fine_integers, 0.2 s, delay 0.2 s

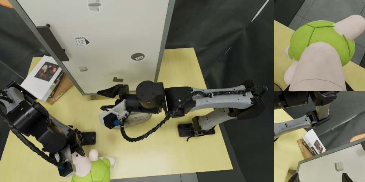R 49 113 393, 25 95 -20, 58 3 81, 57. L -118 239 236, -51 -32 -80, -48 88 -4, 54. Camera -160 9 854, 45 -3 -89, -8 -100 -1
4907,11267,39301,-9345,-20864,-18328,5743,-11761,23855,23612,6082,-24427,2571,5378

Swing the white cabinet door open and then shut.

8037,15217,42845,-12621,-15742,-21125,5752,-12169,26261,22886,4875,-24902,1536,1252
